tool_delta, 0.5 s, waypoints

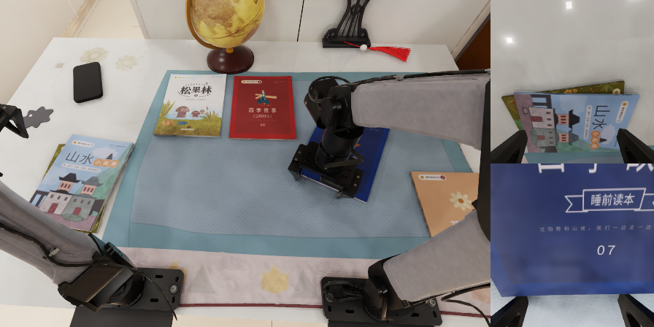R 151 533 265, -2 100 -5, 88 0 -48, 92. L -497 440 299, 0 100 1, 16 -1 99, 91. Camera 545, -2 86 51, 100 2 0

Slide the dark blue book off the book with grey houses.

R568499493500505495501 L500500500500500500501
